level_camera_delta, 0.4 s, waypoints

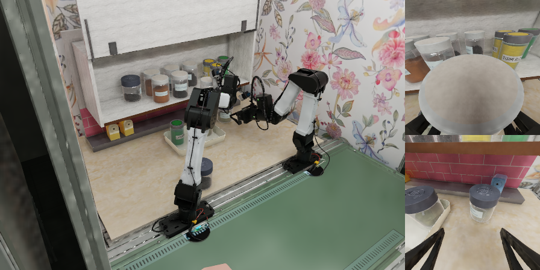R 184 768 1391, -67 31 68, 71 -1 71, 91. L 31 618 1322, -47 22 85, 88 5 47, 80. Camera 866, 0 54 84, 100 0 0

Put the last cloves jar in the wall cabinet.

R514510508502508504501 L512468516507492498481
